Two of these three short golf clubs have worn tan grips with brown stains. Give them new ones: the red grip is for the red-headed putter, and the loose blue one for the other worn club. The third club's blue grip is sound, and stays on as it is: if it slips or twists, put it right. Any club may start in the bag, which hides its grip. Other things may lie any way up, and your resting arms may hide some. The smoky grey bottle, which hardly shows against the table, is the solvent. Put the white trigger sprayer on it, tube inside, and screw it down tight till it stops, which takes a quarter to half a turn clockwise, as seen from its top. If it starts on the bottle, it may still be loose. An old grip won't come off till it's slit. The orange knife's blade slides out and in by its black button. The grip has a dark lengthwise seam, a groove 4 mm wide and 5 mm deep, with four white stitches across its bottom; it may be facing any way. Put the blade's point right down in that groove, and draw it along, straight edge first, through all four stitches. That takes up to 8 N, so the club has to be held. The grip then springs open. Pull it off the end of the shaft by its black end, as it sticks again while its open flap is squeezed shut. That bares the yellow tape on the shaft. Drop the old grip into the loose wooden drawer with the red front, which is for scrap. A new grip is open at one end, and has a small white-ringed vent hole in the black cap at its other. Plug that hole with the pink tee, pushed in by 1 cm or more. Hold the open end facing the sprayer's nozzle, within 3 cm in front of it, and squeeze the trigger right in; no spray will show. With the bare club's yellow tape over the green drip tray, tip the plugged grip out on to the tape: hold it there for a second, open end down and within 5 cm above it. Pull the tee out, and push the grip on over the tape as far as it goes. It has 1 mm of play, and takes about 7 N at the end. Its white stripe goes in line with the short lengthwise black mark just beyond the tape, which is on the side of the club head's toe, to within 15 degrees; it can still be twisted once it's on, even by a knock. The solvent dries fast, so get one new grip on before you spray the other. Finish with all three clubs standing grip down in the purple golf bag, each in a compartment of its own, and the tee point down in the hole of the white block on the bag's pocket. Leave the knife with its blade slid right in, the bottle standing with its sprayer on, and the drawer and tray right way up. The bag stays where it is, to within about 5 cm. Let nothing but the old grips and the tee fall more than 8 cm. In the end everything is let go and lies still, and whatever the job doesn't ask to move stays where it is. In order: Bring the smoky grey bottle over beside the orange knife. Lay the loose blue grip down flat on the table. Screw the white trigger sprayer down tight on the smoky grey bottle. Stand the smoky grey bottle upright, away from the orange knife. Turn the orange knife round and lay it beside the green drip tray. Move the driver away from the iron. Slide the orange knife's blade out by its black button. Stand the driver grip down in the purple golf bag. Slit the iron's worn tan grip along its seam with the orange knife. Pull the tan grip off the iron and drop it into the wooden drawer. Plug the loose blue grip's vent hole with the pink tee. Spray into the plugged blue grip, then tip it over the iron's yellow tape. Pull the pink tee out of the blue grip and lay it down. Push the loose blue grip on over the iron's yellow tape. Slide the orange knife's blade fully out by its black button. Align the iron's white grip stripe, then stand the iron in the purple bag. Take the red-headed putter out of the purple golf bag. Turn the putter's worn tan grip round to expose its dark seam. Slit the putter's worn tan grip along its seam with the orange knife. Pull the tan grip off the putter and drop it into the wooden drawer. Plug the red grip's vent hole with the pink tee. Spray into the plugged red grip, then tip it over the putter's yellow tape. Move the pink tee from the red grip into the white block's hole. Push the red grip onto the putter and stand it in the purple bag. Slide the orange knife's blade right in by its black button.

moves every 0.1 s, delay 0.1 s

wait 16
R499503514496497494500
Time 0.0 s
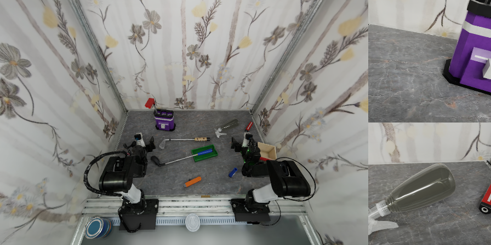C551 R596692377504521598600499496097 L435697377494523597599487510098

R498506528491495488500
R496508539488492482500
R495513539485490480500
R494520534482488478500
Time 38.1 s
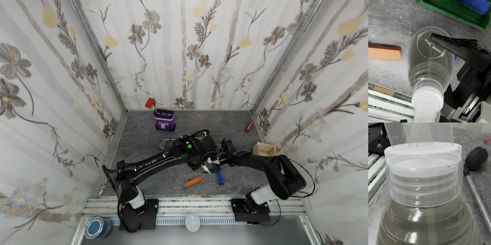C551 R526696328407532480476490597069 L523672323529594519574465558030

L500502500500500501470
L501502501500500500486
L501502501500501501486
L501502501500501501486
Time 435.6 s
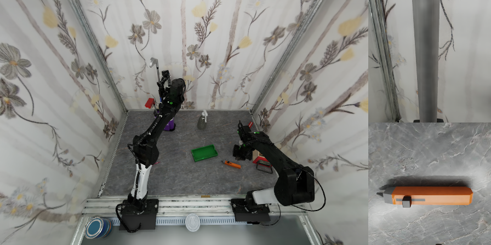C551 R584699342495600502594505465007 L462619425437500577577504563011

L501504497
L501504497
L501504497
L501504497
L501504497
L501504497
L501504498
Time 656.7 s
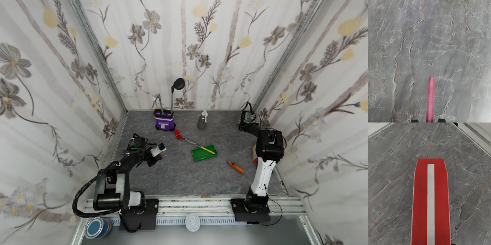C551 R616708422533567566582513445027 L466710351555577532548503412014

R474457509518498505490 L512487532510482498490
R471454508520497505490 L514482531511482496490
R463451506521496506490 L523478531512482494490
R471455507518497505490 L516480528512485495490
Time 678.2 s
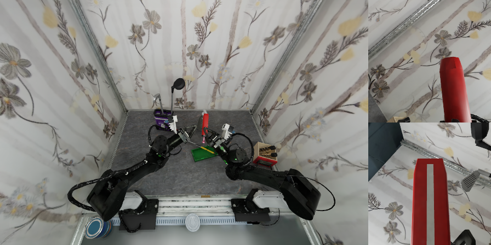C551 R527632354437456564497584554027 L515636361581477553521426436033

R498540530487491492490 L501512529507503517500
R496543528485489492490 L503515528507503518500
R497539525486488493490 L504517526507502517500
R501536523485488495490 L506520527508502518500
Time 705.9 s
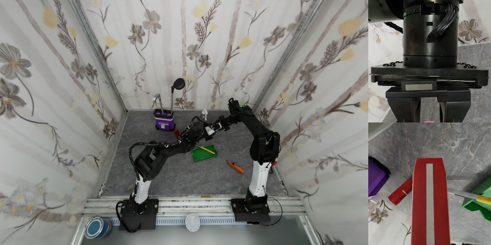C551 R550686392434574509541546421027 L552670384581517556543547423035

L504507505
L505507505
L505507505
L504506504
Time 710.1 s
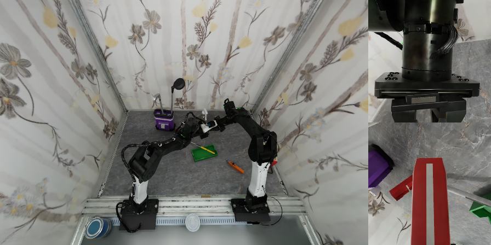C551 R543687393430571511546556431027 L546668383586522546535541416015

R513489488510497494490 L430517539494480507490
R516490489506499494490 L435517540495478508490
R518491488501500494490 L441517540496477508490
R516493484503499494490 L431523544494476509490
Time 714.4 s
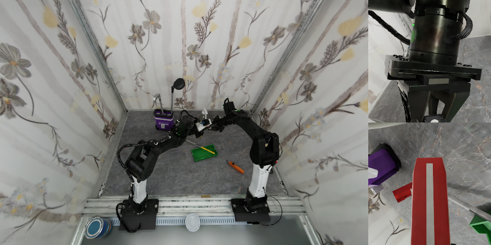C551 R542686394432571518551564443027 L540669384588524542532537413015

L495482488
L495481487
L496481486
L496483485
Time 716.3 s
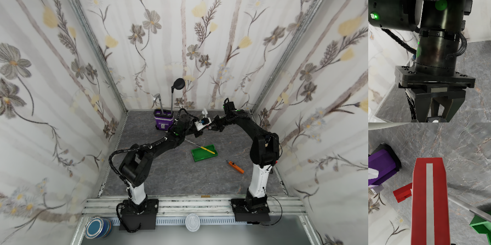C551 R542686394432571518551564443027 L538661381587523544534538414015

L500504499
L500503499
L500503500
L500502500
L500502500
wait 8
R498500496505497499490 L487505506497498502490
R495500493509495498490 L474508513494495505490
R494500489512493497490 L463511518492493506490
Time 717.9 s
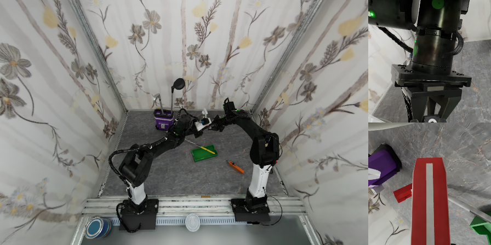C551 R542687395432571519552565445027 L536663381586526543533535412015

R493496486515492497490 L455509520491492507490
R490489486518490498490 L455506517491492507490
R491487487520490498490 L457504513491493507490
R492488488520490498490 L458502511492494506490
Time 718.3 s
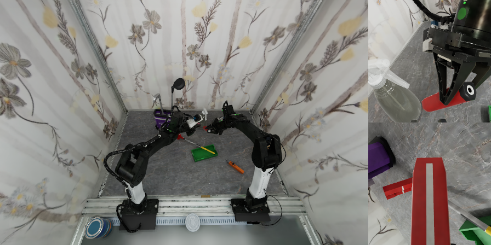C551 R540688390433571522559569457027 L521668387579538548540527413015

R493491488519491497490 L458500510492494505490
R492492488519491497490 L457498510493494505490
R493492487520491497490 L457497510493494505490
R493492487520490497490 L457497510494494504490
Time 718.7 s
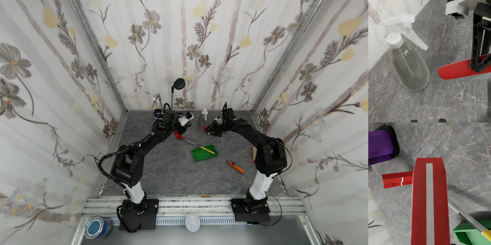C551 R538688386433569526564572474027 L507672391573547550547519414015

R494491488520491498490 L458498510494495504490
R494490490520491498490 L458499510494495504490
R495491491520491498490 L458498510494495503490
R495490492520491497490 L459500511495495503490
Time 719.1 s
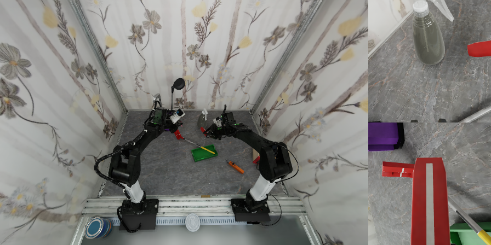C551 R536688381432567530568573491027 L493673394566554552554513417015

R495489494521491497490 L459504510494495502490
R496489495521491497490 L459506509493495502490
R496489496521491498490 L459508509493496502490
R497488499521492497490 L458511508492496501490
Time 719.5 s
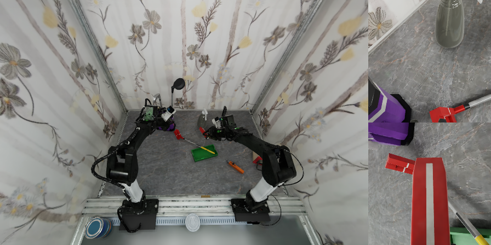C551 R535687380431564535570571509027 L478673397561558554561509422015

R497487501521492497490 L458514507491496501490
R497485502520492497490 L461515505491496500490
R498487501516494498490 L476511503494498500490
R498486503518493498490 L484512505495500500490
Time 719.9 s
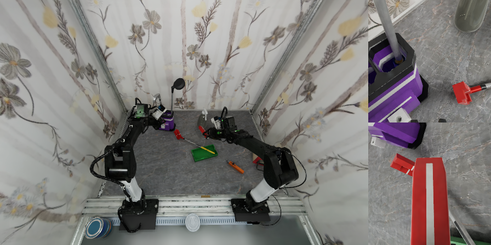C551 R535685380431560540571566524027 L465676399557562554568503426015

R498485505521492497490 L488513508496501500490
R498486504518493497490 L491511509
R499486504516494498490 L491513510
R499486503513495498490 L494512511
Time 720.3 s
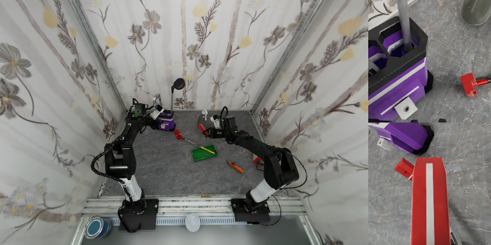C551 R534683382430557543571559538027 L462679400556564553568500427015

R499487502511496499490 L496510512500501500490
R500488501509497499490 L496509512
R500488502509498500490 L497507513
R500488502508498500490 L497506514
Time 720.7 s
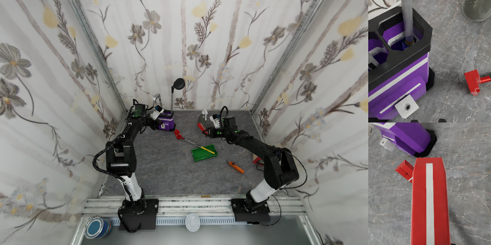C551 R534683382430556544571555543027 L462682401556565551568499427015

R500488502508499500490 L496507515
R500489501507499501490 L497505513
R500488502507499501490 L497503511
R500488502508499500490 L497501510
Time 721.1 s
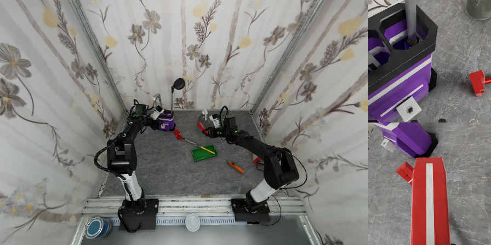C551 R534682383429555545571553546027 L462684403556565551568498427015

R500489502507498500490 L497500509
R500489502507499500490 L497500509
R500489502506499501490 L497500509
R500489501506499501490 L497500509
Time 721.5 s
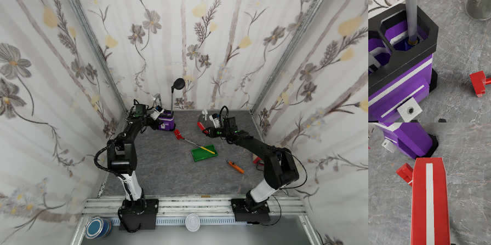C551 R534682383429554545571551549027 L462683403556565551568499427015

R500489501505499501490 L497501508
R500489501505499501490 L497501508
R499490500504500502490 L497502508
R499489500504500502490 L497502508
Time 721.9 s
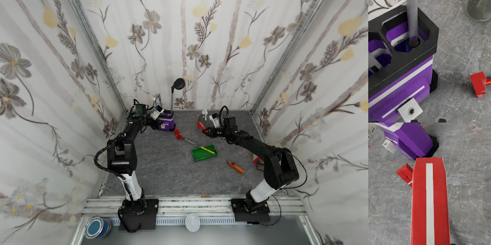C551 R534682384429554546571550550027 L462683403556565552568499427015

R499490500504500502490 L497502508
R500490500504500502490 L497502508
R500490500504500502490 L497502508
R500490500504500502490 L497502506
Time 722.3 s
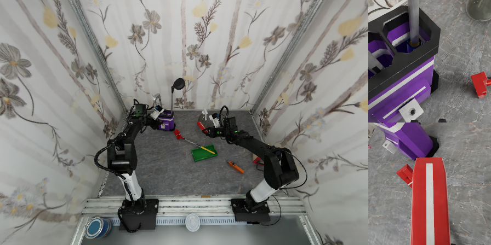C551 R534681384429554546571550550027 L462683404556564552568499427015

R499491499503500502490 L499500504
R499491499503500501490 L500498502
R499491499503500501490 L501498501
R500491499503500501490
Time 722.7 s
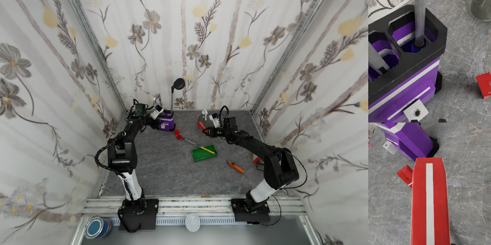C551 R534681384429554546571550550027 L461684405556564552568500427015

R501491500503500502490
R501491500503500502490
R500491499503500501490
R499491499503500501490
R499491499503500501490
R500491500503500502490
R501491500503500502490
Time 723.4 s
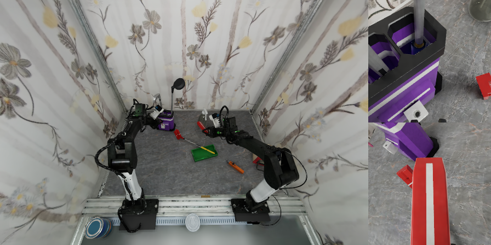C551 R534681384429554546571550550027 L461684405557564552568500426015

R500491500503500501490
R499491499503500501490
R499491499503500501490
R500491500503500502490
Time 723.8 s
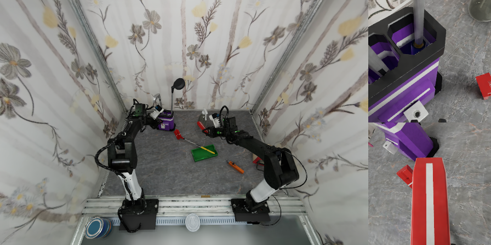C551 R534681384429554546571550550027 L461684405557564552568500426015

R501491500503500502490
R500491500503500502490
R499491499503500501490
R499491499503500501490 L500503505
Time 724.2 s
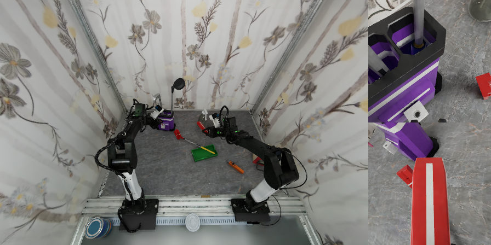C551 R534681384429554546571550550027 L461684405557564552568500426015

R500491499503500502490 L500505510
R501491500503500502490 L500508513
R500491500503500501490 L501508512
R499491499503500501490 L501505507
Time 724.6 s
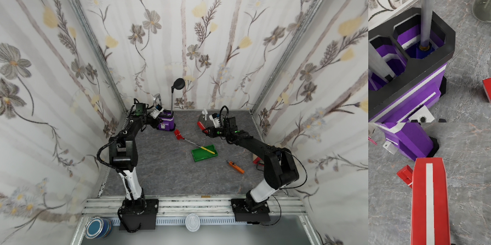C551 R534681384429554546571550550027 L461686408557564552568500426015

R499491499503500502490 L501503505
R500491500503500502490 L502503505
R501491500503500502490 L502505505
R500491499503500501490 L502507505
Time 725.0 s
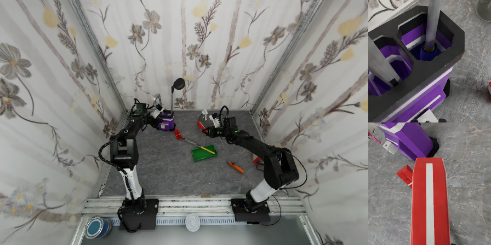C551 R534681384429554546571550550027 L461687410557564552568500426015

R499491499503500501490 L502507504
R499491499503500502490 L503506504
R500491499503500502490 L503504503
R500491500503500502490 L502501502
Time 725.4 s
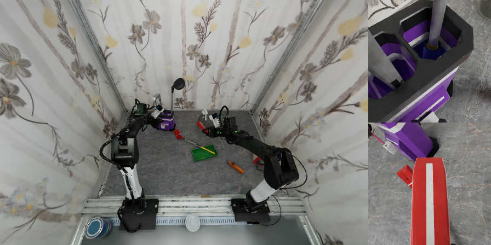C551 R534681384429554546571550550027 L461689411557564552568500426015

R500491499503500502490
R500491499503500501490
R500491499503500501490 L503500500
R500491499503500502490 L503500500
R500491499503500502490
R500491499503500502490
R499491499503500501490
R499491499503500502490
R500492499503500501490
R500491499503500501490
R500492499
R500492499
R501492499 L499502500
R501492499 L498503499
R500492499 L498504499
R500492499 L497505498
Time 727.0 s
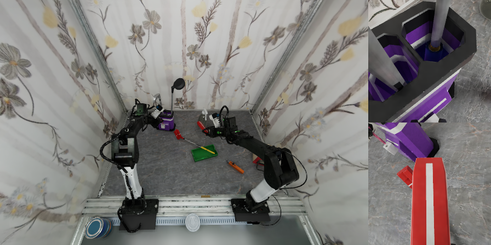C551 R534681384429553546571550550027 L461689412557563553568501426015

R500492499 L498506498
R501492499 L498506497
R500492499 L499506497
R500493499 L498507497
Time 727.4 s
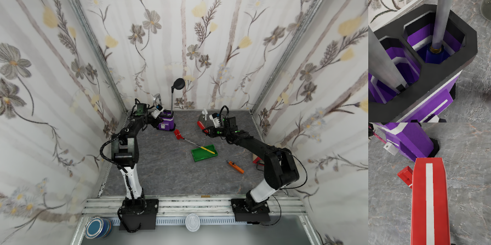C551 R534680384429553547570550551027 L461689412557563553568501426015

R500496499 L498507497
R501496500 L498507497
R501496500 L499507496
R500496499 L499507496
R500497499 L499507496
R500497499 L498507496
R500496500 L499507496
R500497499 L499506497
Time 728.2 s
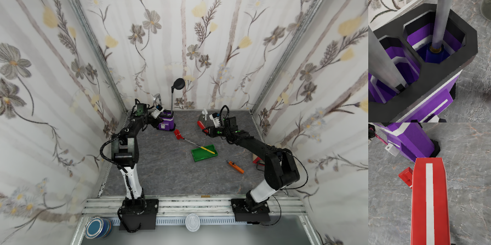C551 R534680384429553547570550551027 L461689412557563553568501426015

R500496499 L499505497
R500496500 L499505497
R501497500 L500505497
R501496500 L500505497
R500496499 L500505497
R500496499 L499505497
R500496499 L499505497
R500497499 L499504498
R500496499 L500503498
R500496500 L500503498
R501496500 L499503498
R501496500 L499503498
R500497499 L499503498
R500497499 L500503498
R500497499 L499503498
R501497500 L499503498
R500496499 L499503498
R500497499 L500503498
R500496499 L499503498
R500496499 L497502498
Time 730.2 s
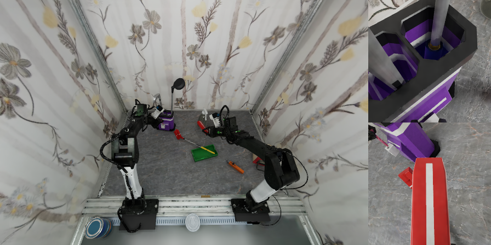C551 R534680384429553547570550551027 L461690411557563552568500426015

R500497499 L497502498
R500496499 L498502498
R501496500 L498502498
R501497500 L498501499
R500497499 L498502499
R500496499 L498502499
R500496499 L498503499
R501496500 L498504499
R500497499 L498504499
R500496499 L498504500
R500497499 L498502501
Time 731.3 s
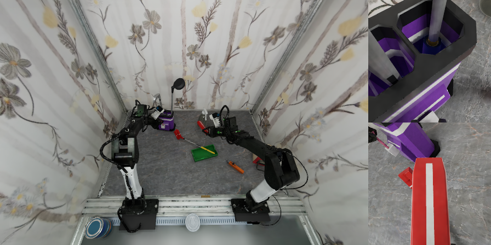C551 R534680384429553547570550551027 L461691411557564552568500426015

R501496500 L498502500
R501497500 L498502500
R500497499 L498502500
R500496499 L498502500
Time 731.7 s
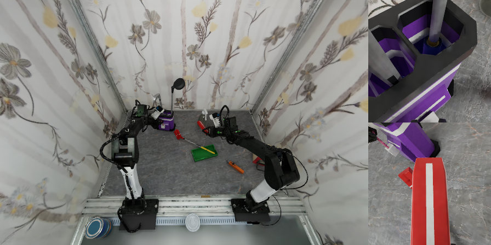C551 R534680384429553547570550551027 L461691411557564552568500426015

R500496499 L498502500
R500496499 L498502500
R500497499 L498502500
R500497499 L498502500
R500497499 L498502500
R500497499 L499502500
R501497500
R501497500
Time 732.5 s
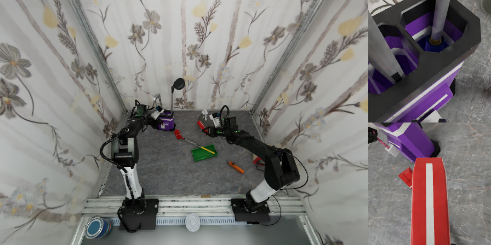C551 R534679384429552547570549551027 L460691411556564552568500426015

hold
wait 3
L501502499
L501505499
L501507499
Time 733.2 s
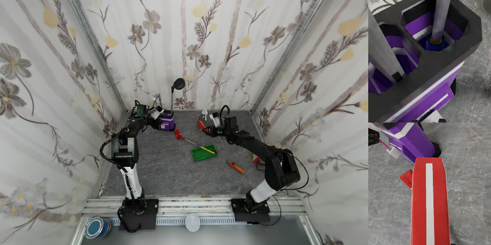C551 R534679384429552548570549552027 L460692411556564553568501426015

L501507499
L501507499
L501507499
L501507499
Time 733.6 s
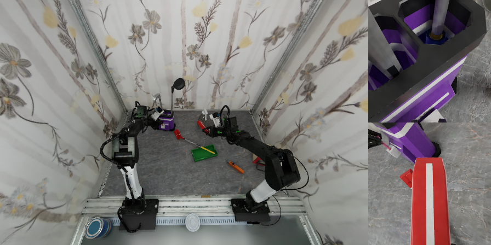C551 R534679384429552548570549552027 L460694411556564553568501426015

L501507499
L501505499
L501503499
L500502499
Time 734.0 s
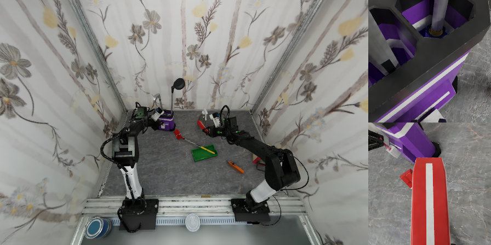C551 R534679384429552548570549552027 L460695411557563553568501426015

L500502499
L500502499
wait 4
L501501499499500500516
L501501499499500500516
L500501499499500500513
hold
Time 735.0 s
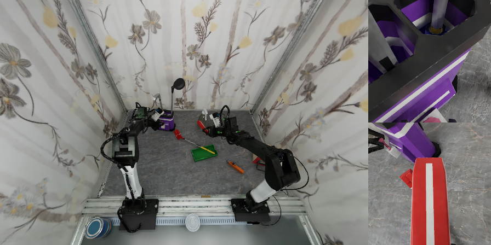C551 R534679384429552548570549552027 L460696411557564552568500426029

hold
hold
L494487493
L487475486499499500500
